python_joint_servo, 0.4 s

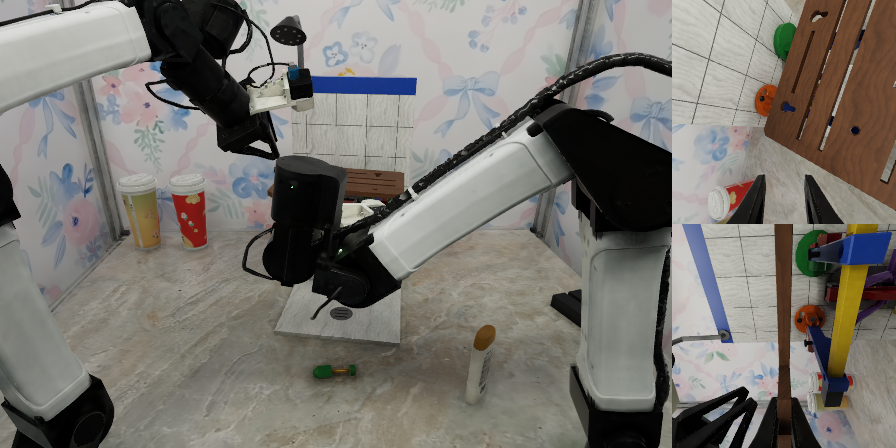R joints 75 101 61 50 80 83, 259 40 278, 100 -8 1, 2 3 -100, 8. L joints -29 82 97 -58 7 57, 330 103 337, 58 -45 -68, -80 -17 -57, 27. Camera -317 18 484, 92 -2 -40, -2 -100 1
right.servo_j([1.311, 1.765, 1.057, 0.864, 1.395, 1.445])
right.gripper.move(0.008)
left.servo_j([-0.508, 1.439, 1.699, -1.006, 0.118, 0.995])
left.gripper.move(0.027)

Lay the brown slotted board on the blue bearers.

right.servo_j([1.314, 1.807, 1.027, 0.948, 1.398, 1.419])
right.gripper.move(0.000)
